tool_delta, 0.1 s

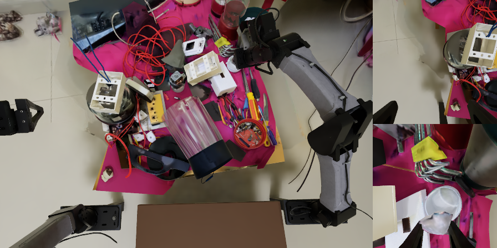R 206 628 446, -19 86 47, 96 7 27, 34. L -384 416 153, -4 87 50, 100 2 5, 92. Camera 730, 1 96 29, 100 -1 0

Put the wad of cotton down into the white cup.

R514509513501505482499 L500500500500500500500
